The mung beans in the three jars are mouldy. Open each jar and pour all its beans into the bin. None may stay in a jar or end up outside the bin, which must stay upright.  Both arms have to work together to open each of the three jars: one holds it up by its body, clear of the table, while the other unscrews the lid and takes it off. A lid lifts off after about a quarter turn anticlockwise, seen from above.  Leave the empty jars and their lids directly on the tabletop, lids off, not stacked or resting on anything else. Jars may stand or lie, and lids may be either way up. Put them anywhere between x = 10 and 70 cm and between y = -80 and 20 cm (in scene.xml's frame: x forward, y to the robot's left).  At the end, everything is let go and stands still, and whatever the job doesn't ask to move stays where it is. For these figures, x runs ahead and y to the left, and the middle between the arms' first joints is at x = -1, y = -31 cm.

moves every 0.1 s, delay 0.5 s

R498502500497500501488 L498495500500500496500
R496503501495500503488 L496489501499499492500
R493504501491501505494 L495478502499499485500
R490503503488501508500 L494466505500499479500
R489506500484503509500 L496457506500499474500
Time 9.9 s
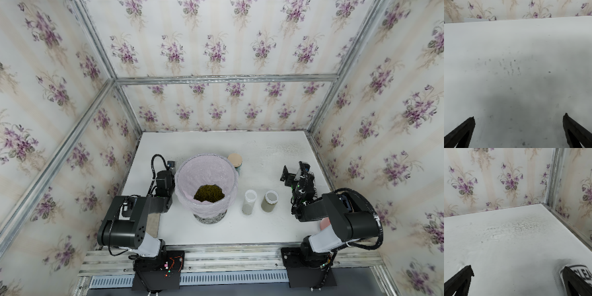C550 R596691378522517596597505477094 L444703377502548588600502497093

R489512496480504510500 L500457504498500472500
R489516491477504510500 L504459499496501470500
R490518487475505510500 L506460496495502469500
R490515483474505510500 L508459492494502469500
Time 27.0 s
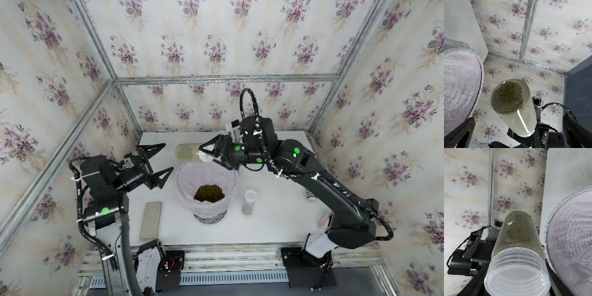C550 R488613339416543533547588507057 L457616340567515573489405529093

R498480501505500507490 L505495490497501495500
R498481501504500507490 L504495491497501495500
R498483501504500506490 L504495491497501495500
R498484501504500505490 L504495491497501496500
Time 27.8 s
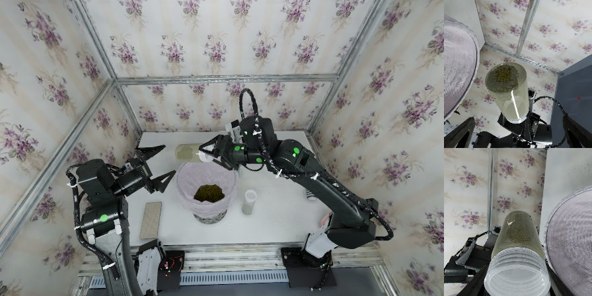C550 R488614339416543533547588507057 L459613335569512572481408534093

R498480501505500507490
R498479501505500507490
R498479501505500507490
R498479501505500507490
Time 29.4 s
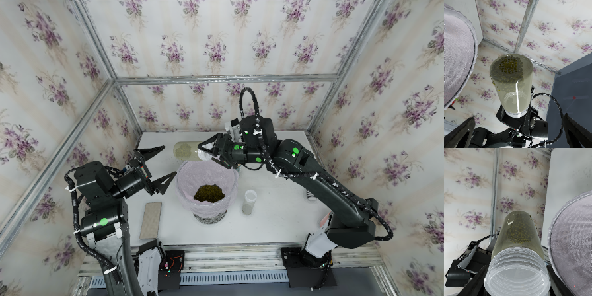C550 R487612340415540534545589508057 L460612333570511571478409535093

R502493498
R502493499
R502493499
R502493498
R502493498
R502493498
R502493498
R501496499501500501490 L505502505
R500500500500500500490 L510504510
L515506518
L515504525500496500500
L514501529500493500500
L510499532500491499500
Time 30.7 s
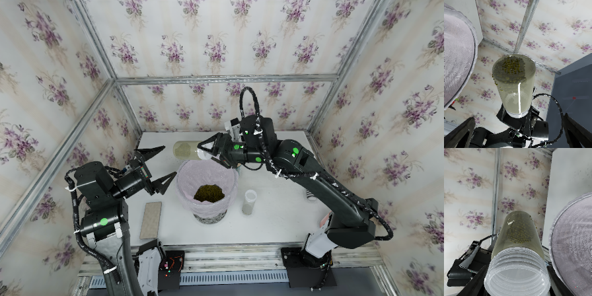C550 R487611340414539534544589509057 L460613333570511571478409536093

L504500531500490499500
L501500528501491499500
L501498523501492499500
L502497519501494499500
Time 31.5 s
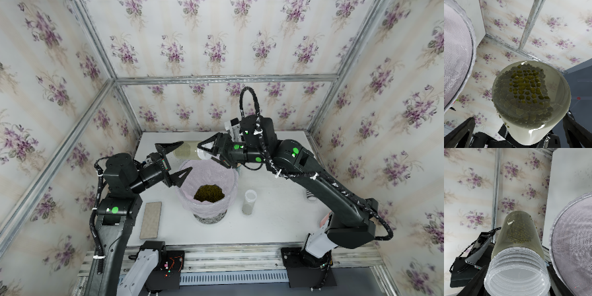C550 R487611340414539534544589509057 L472616342572513568480410538093

L503499512
L502499511
L501499509
L500498508
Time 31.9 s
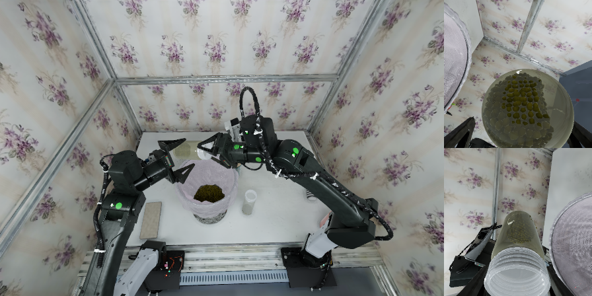C550 R487611340414539534544589509057 L473616345571512569479410537093

L499498507
L499499506
L499499506
L499499505
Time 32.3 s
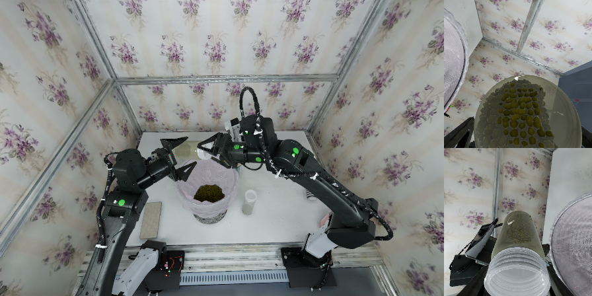C550 R487611340414539534544589509057 L475616347571512570478410537093

L499499505
L499499505
L499499505
L499499505
L500499505
L500499503
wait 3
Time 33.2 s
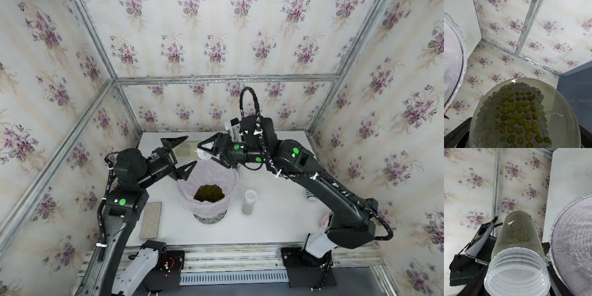C550 R487611340414539534544589509057 L475616347570511570478410537093

L500499500500500500460
L500499500500500500460
L500499500500500500469
L500499500500500500481
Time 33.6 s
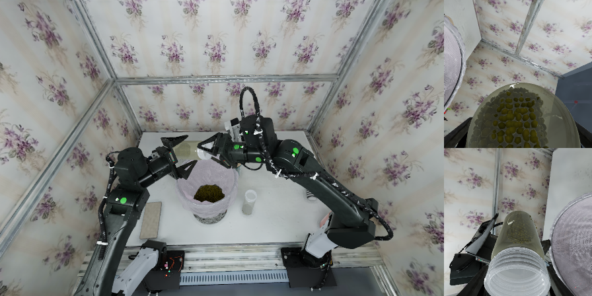C550 R487611340414539534544589509057 L475616348570511571477410537093

L500499500500500500481
L500499500500500500481
R500500500520492492490
R500500500539483484490
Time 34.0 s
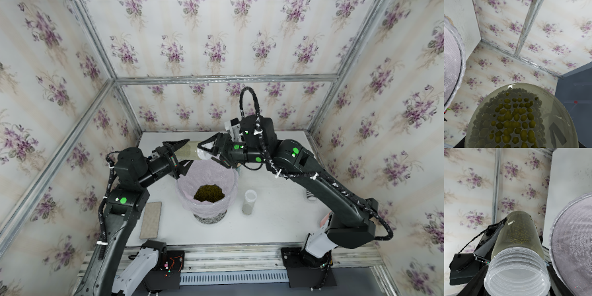C550 R487611340414539534544589509057 L475616348569511571477410537063

R500500500556476478490
R500500500565473474490
R500500500569471473490
R500500499571470472490
R499500499572469472490
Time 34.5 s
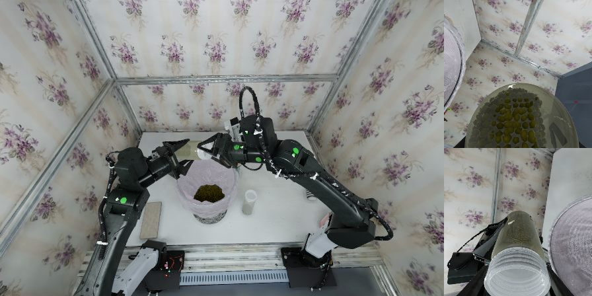C550 R487611340415539534548585522057 L475616348569511571477410536063

R500500499573469471490
R499500499573469471490
R500500499573469471490
R507498496552477479490
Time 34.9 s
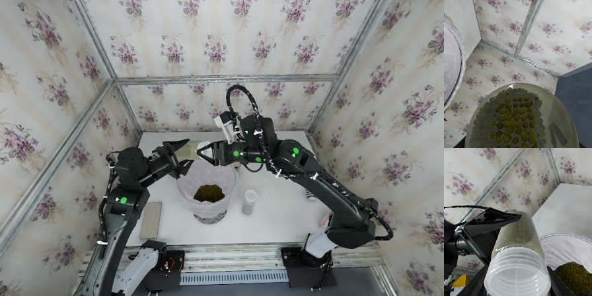C550 R487611341415538536551541576057 L475616348569511571477410537063

R513494494532485487490
R523491489516491493490 L501499498
R531488484508494496490 L501499498
R537487481503496498490 L499506500503501506490
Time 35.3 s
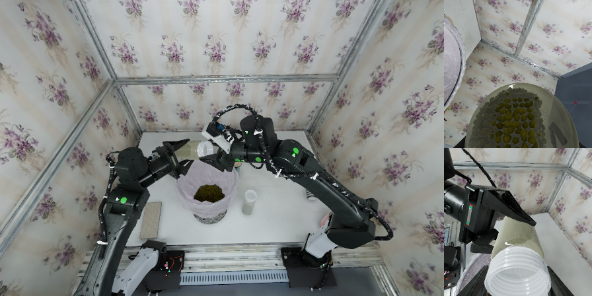C550 R488610341415537537523462590057 L474616349569512572477410537063

R538490482500497498490 L496512501507501512490
R537512489495500493490 L494512501509502515490
R535533496490503488490 L492513501510502517490
R534547500486504485490 L491514502509502517490
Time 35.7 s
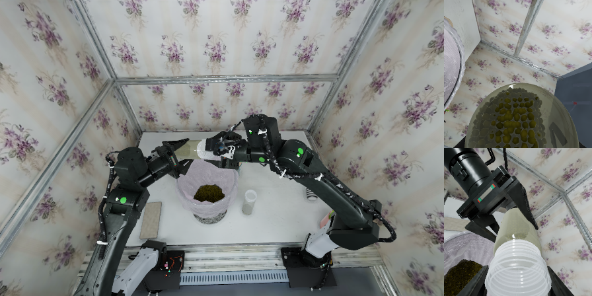C550 R492607340414535538512442581057 L474616349569512572477410537063

R532555503485505484490 L492512502509503516490
R531556503484506485490 L492509501509503516490
R530555502484506485490 L492507501510503515490
R522543500487504489490 L495502499508503512490
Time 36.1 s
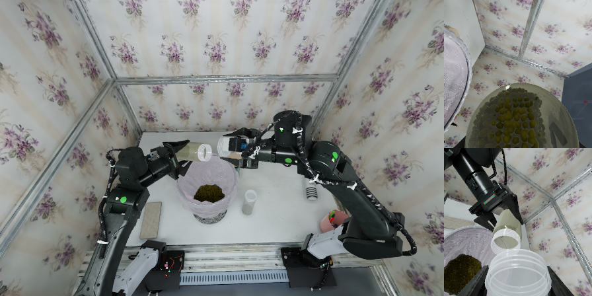C550 R506602336415534540514441579057 L472619349567517572490405531063

R521543500487505489490 L495498498509503512490
R523546501486505489490 L495496498509504513490
R527551503485507487490 L493496499510503514490
R522543501486506489490 L495497499508503511490
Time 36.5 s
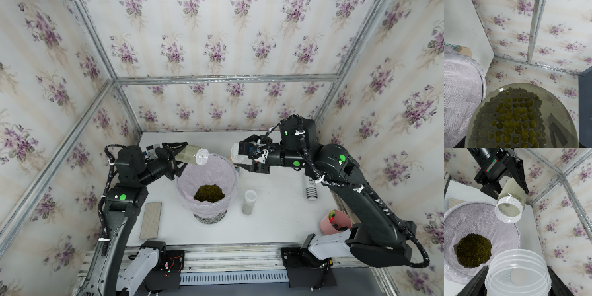C550 R514613338422546543514447584057 L470623351565522573504403526063

R521544499486505489490 L496498498508503512490
R524546500486507489490 L496497498509503512490
R529552502485508488490 L496495498510503514490
R524542500487507490490 L497495499508502511490
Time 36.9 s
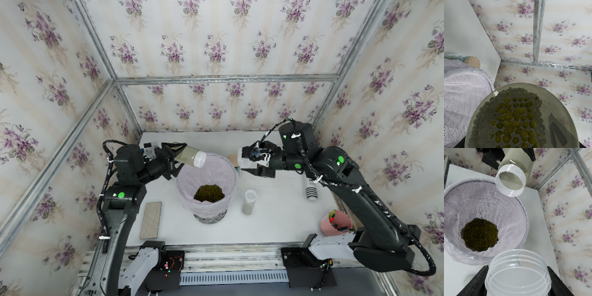C550 R522625341431558543516454587057 L467623351563525574518403518063

R524541499487507490490 L498495499508501512490
R525543498487507489490 L498494499509501513490
R529550499485508488490 L498493499510500514490
R524542498486507489490 L499494499508500512490
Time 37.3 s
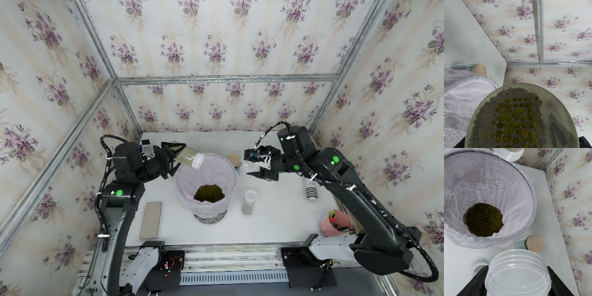C550 R527635342438566542518460590057 L466624352561528574528405513063

R524542497486507489490 L501494499508500512490
R525544497486507489490 L501494499508500513490
R530554497484508487490 L502493499509500515490
R525545496486506489490 L500494499508499512490
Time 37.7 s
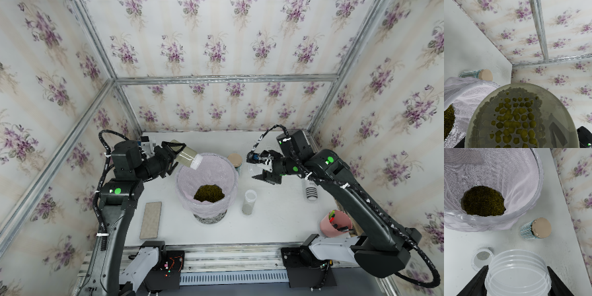C550 R534645344446574541522466591057 L466623352559531575539408507063

R523543495486506489490 L500493499508499513490
R524545495485507489490 L501493499509499514490
R526551495484507488490 L502491498509499515490
R527554494483508488490 L503491498510499517490
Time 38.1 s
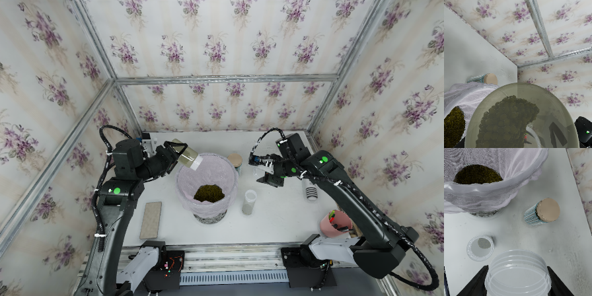C550 R541657346457582538528472592057 L468622351556533576552414499063

R525551493484507488490 L502491499511498519490
R521542493486506490490 L500493499509498516490
R519538493487506491490 L499493500509497516490
R517534492488505492490 L499494500509497516490
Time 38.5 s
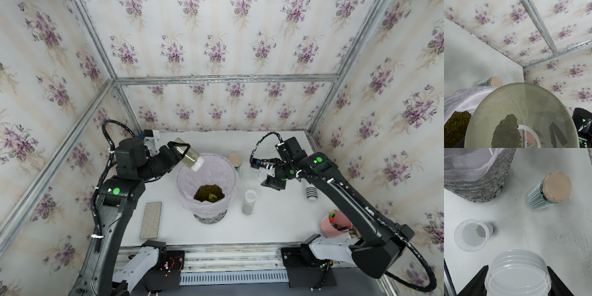C550 R547666347465587534531477592057 L470620350554534577561421492063

R517533491488505493490 L501494500509498515490
R513527490489504494490 L498496501507497511490
R512524490490504495490 L497495501507496511490
R511523489490504495490 L498494500507497511490
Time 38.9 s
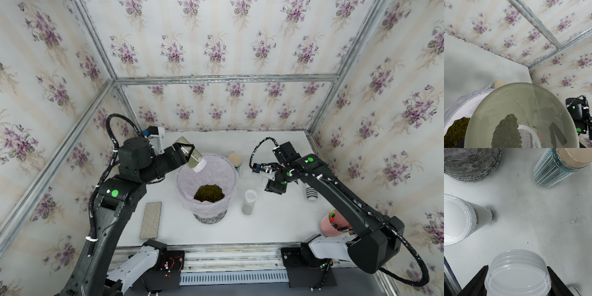C550 R553678347475593527535483592057 L472616348550535579573434483063

R512523488489504495490 L500493499507498511490
R512523488489504495490 L499495500506497510490
R511521488490504495490 L498498501505497508490
R511521486490504496490 L498499501505497509490
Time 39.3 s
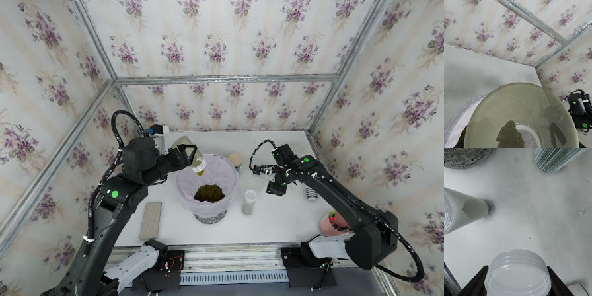C550 R555682348479595525537484591057 L474615347546535581581445478063

R511521486489504496490 L499498500505497510490
R510520486489503496490 L501497499505497510490
R509517487490503496490 L498497500504497507490
R508516487490503496490 L494499502503496505490
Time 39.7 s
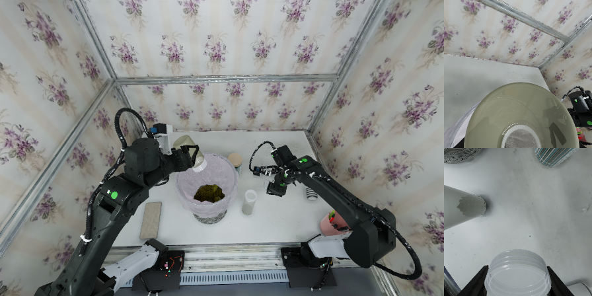C550 R556685348481595524538485591057 L476614346544534583585453474063

R508514486491502497490 L493500502501496503490
R508514486491502497490 L495501502501497502490
R508513486491502497490 L496500501
R507513486491502497490 L497500501
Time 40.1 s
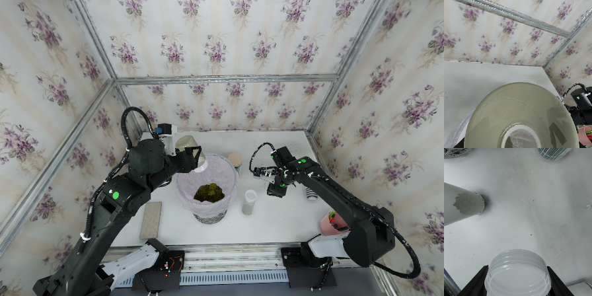C550 R557687348483596523539486591057 L478613345542534584588462472063

R507512486491502497490 L497501501
R507513486491502497490 L498500501
R507513486491502497490 L498501501
R507512486491502497490 L498501501
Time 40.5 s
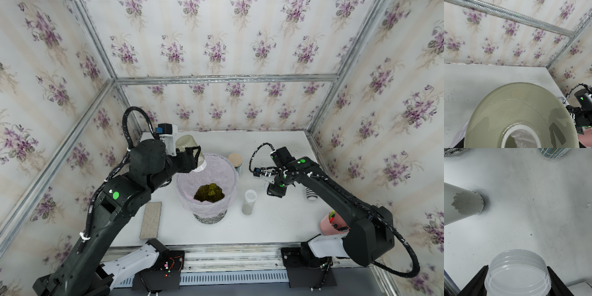C550 R557688348483596522540486591057 L477613346540534585589464473063

R507513486491502497490 L498500501
R507513485491502497490 L498501501
R507513485491502497490 L498500501
R507513485490502497490 L498500501
R507512485491502497490 L498500501
R507512485491502497490 L498500501
R511520483488503495490 L495501512501497501490
R516527480486505493490 L493502523502496502490
R519534477484506491490 L490503536503496503490
R522536476483507490490 L490502543504497503490
R521534477484507490490 L492500543505499503490
R520533479485507491490 L494501542506501502490
R518533479486506492490 L493499540507502502490
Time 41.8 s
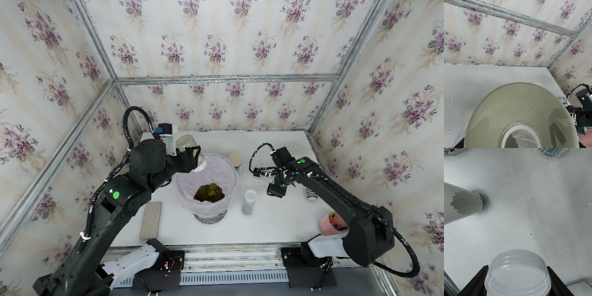C550 R558689347485596521540486591057 L476614348537535586591466475063

R517533479487506492490 L491499541508502502490
R514526481489505494490 L496500530506502502490
R512524483490504495490 L496506530505502502490
R510524484490503496490 L494510531505502502490
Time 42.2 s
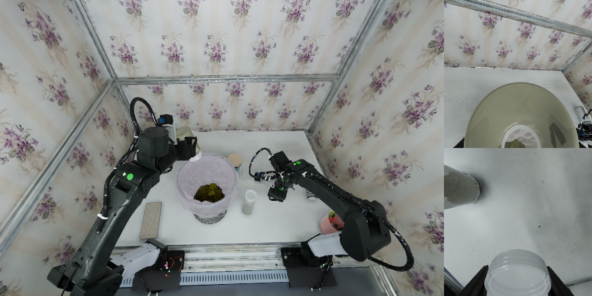C550 R562697344493599514544491590057 L471618363529538588594471481063

R510528483490503496490 L489515538505501503490
R510525482490503496490 L493516530503502502490
R509523483491503496490 L494519528503503503490
R508522484491503497490 L494520527503503503490
